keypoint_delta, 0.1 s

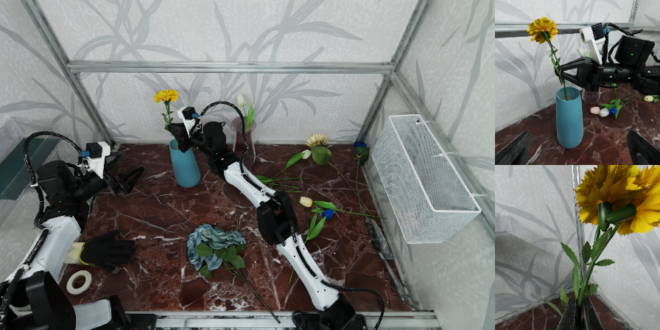R -258 600 663, -87 -13 47, 46 9 88, 4. L -344 586 494, 64 10 76, 76 -2 -65, 94. Camera 885, 0 77 64, 100 0 0

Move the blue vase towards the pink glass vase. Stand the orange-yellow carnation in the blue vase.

R497515499500503500496502493 L500500500503500497497501503
